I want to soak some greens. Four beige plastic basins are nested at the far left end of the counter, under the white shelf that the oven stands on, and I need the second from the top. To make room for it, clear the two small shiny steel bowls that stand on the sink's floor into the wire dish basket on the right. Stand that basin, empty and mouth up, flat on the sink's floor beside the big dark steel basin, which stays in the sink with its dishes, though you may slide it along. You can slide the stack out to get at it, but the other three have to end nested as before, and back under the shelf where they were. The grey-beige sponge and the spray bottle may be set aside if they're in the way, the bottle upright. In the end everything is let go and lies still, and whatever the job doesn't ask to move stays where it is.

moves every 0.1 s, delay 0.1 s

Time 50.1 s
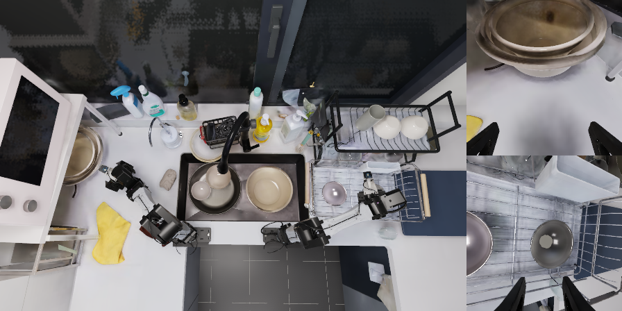C573 R648778294539585535591458503040 L351802316420549535541501591094

L503492499
L503492499
L502491499
L503491499
L502491499
L502491499
L502491499
L502491500
L502491499
L502491500
L502491500
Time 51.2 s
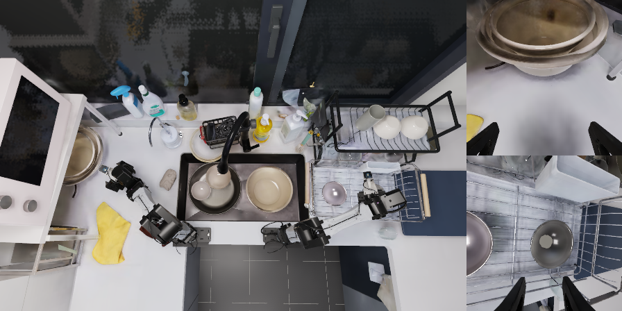C573 R648778294539585535591458503040 L351802316420549535541502591094

L502491500
L491501505
L480510510
L465524517
L453532522
L447526524502501504500
L445515526503502506500
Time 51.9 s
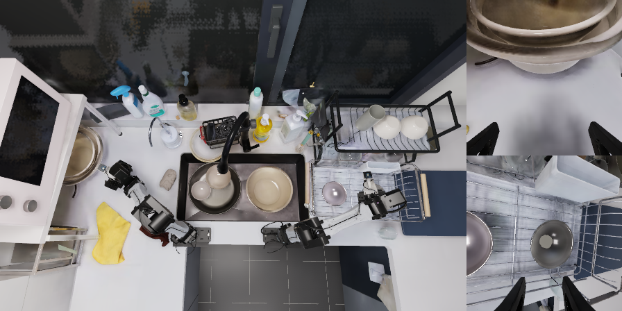C573 R648778294539585535591458503040 L343815319422553532539503592094

L446500528504503507500
L447493528504503506500
L455490524503503505500
L462494521501503503500
